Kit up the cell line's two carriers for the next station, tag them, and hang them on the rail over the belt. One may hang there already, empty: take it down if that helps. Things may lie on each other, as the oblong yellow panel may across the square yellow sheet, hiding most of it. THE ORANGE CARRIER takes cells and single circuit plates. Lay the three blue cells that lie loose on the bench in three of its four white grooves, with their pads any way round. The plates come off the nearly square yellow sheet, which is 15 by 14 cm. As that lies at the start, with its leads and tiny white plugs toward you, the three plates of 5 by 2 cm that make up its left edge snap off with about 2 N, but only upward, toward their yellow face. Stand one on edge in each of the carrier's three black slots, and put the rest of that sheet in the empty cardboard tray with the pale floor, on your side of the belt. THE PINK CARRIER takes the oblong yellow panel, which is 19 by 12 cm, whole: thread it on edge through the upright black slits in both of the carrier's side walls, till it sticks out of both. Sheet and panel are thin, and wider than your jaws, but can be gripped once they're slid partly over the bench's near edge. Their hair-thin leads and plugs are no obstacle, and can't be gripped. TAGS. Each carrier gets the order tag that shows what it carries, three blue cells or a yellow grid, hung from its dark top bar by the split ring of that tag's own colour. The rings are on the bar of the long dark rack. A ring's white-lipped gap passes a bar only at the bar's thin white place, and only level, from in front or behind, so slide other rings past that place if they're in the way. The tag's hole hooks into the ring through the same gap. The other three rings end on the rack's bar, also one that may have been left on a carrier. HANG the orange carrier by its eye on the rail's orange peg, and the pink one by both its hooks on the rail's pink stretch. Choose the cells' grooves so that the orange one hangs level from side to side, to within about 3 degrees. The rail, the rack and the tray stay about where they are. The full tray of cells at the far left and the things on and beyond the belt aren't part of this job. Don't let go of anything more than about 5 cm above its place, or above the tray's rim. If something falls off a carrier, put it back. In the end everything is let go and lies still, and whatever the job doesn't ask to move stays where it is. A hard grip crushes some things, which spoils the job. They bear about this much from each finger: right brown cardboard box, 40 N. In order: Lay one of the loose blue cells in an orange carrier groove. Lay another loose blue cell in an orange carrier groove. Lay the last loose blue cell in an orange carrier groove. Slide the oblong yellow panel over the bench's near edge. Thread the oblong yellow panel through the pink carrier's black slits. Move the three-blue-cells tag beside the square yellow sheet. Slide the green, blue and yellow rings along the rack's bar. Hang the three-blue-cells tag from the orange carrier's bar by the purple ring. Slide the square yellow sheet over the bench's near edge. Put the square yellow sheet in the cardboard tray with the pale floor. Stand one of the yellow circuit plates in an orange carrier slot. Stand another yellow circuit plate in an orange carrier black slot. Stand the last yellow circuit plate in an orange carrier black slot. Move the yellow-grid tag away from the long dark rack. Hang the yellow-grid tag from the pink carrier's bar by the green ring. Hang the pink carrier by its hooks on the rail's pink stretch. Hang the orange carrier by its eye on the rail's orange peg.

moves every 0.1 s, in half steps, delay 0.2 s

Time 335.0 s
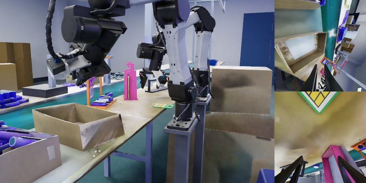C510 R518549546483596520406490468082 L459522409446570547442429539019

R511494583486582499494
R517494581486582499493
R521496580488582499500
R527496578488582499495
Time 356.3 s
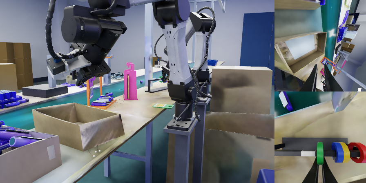C510 R544551625462587531563499578009 L459522409446570547442429539019

R483468530542498541491
R486470527537500537491
R493482517529504530491
R497492510520506522491
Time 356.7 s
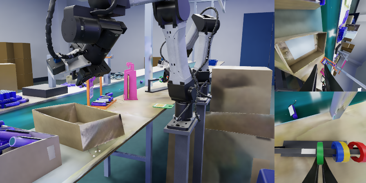C510 R544553624449575543563499578009 L459522409446570547442429539019

R490488501514506517491
R485488491507504509491
R479486484505502506491
R474488480502500504491
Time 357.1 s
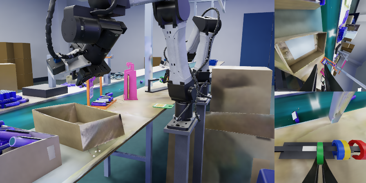C510 R544552624444566549565498576009 L459522409446570547442429539019

R483490489
R492492501
R497492510502506502491
R497492510
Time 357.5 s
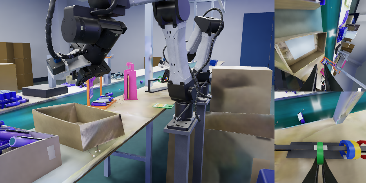C510 R541552620442566548563499578009 L459522409446570547442429539019

R497492510
R497492510
R497492510
R497492510
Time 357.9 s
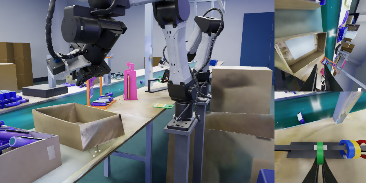C510 R541552620442566548564499577009 L459522409446570547442429539019

R497492508
R497492506
R496492504
R498494504
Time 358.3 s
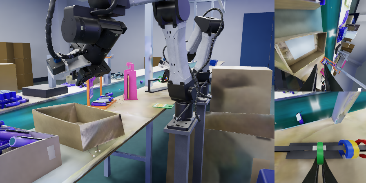C510 R541552621443566549565499576009 L459522409446570547442429539019

R498494504
R498494502
R498496502
R498496502
R498496502
R498496502
R498496502
hold
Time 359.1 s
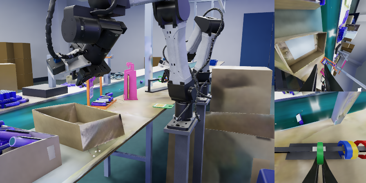C510 R541551621443565550565499576009 L459522409446570547442429539019

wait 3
R500502496
R498502496
R498502496
R500502496
R501502494
R503504494
R505504492
R507504489
R509506487
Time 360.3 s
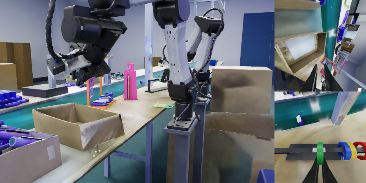C510 R541551621443565550565498576009 L459522409446570547442429539019

R511510485500500500491
R512514481
R514518481
R513514487
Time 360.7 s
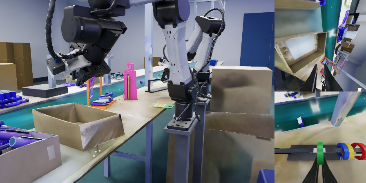C510 R541550620442563551564498576009 L459522409446570547442429539019

R511514489
R511514489
R511514489
R511514489
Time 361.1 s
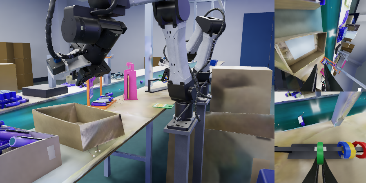C510 R541550620441563551564498577009 L459522409446570547442429539019

R509514489
R507514491
R505512494
R506510495
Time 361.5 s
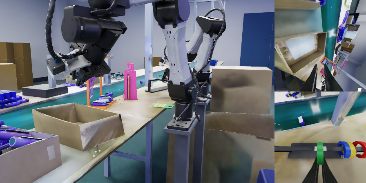C510 R542550619441563551564497577009 L459522409446570547442429539019

R504508496
R504508496
R504506496
R502506496
R502504498
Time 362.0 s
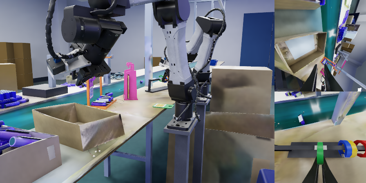C510 R542551619441563551564498577009 L459522409446570547442429539019

R498496504
R498496504
R498496504
R498496504
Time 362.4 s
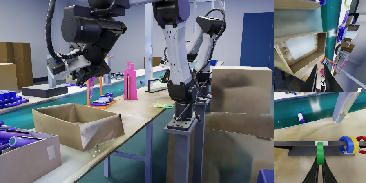C510 R543552618442565550564499577009 L459522409446570547442429539019

R498496504
R498496504
R498496504
R498496504
R498496504
R502496502502502500491
R506496501502504502491
R508496499
R507496493502502502491
R509498491502502504491
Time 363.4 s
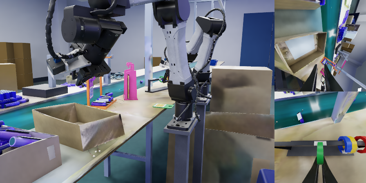C510 R543552619443564551565497576009 L459522409446570547442429539019

R509500491
R509500491502504502491
R509498491
R511498489502502504491
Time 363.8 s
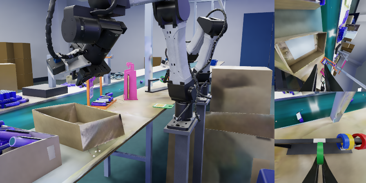C510 R545552618444564553566497575009 L459522409446570547442429539019

R511500487502502504491
R507502487
R501500492
R500498496
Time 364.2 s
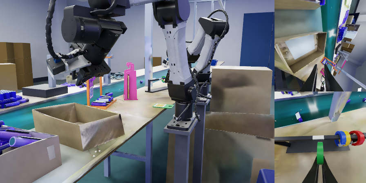C510 R547551616445563555568495574009 L459522409446570547442429539019

hold
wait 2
R500500496
R498502496
R498502496
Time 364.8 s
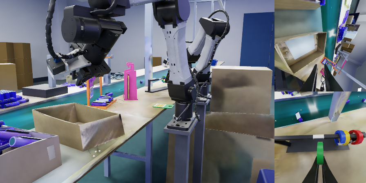C510 R547551616445562555568495573010 L459522409446570547442429539019

R498500496
hold
hold
hold
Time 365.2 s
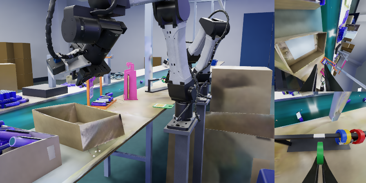C510 R547551616444562554567496574010 L459522409446570547442429539019

hold
R526510474488506497491
R553522443475512492491
R546506432475516490491 L502504498496502498500
R524492428477516488491 L503506494492504499500
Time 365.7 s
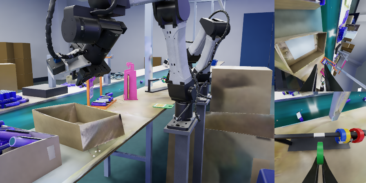C510 R550551614446563555570497572010 L459522409446570547442429539019

R490478413481508486491 L519518516484514495500
R474464404484504483491 L536528541477522492500
R483462399493504487491 L559538583473532486500
R503472399499510490491 L574534612469540485500
